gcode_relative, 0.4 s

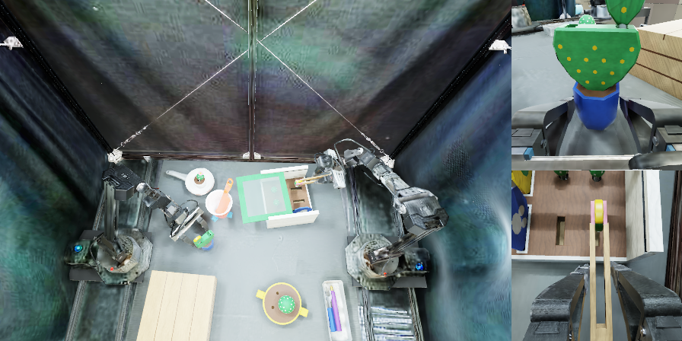R 295 -254 105, -9 64 -76, 98 19 5, 19. L 57 166 30, -64 -74 -20, -76 65 -1, 52. Camera -210 -10 1220, 43 -1 -90, 2 -100 2

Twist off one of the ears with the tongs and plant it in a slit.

T1 G91 G1 X-0.3 Y0.4 Z0.4 A0.0 B0.1 C0.1 S7.5
T2 G91 G1 X0.0 Y0.0 Z0.0 A0.0 B0.0 C0.0 S40.3
